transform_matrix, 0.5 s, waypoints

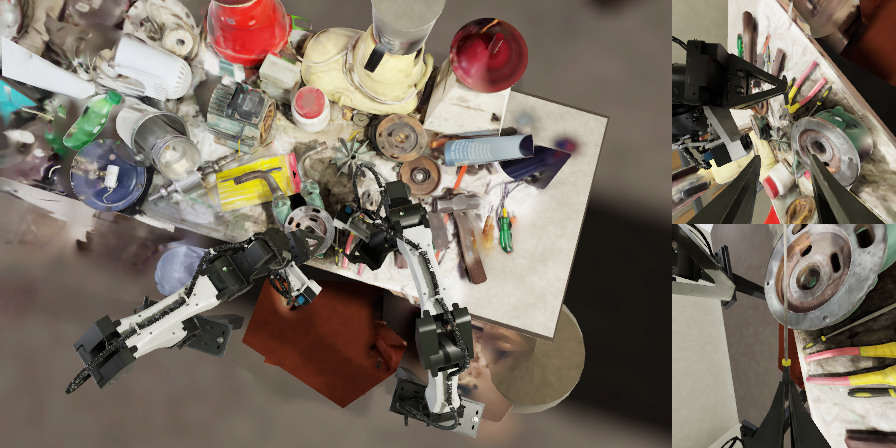R 271 -21 103, -43 51 -74, 78 -20 -59, 5. L 264 71 157, 47 -56 -68, -47 49 -73, 50. Camera 153 -19 1449, 13 4 -99, 29 -96 0
right matrix: 0.451 0.781 -0.433 0.271 0.838 -0.202 0.508 -0.021 0.309 -0.591 -0.745 0.103; gripper: 0.005
left matrix: -0.746 -0.472 0.469 0.264 -0.665 0.491 -0.563 0.071 0.035 -0.732 -0.680 0.157; gripper: 0.050

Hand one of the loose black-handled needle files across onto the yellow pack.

right matrix: 0.463 0.743 -0.484 0.261 0.831 -0.173 0.529 -0.017 0.309 -0.647 -0.697 0.116; gripper: 0.000
left matrix: -0.746 -0.456 0.485 0.269 -0.665 0.490 -0.563 0.068 0.019 -0.743 -0.669 0.156
